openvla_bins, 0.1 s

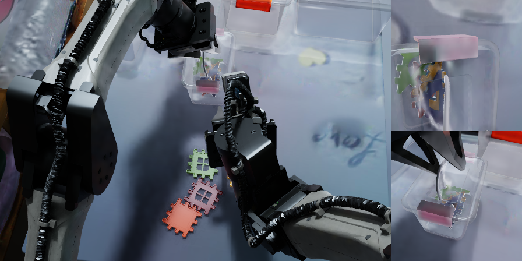R 56 -31 712, -13 -62 77, 99 -17 3, 28. L 19 -142 777, 47 27 84, 88 -11 -46, 35. Camera 726, -4 -46 -88

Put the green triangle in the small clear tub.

128 128 128 128 128 128 77 126 125 121 127 128 128 97
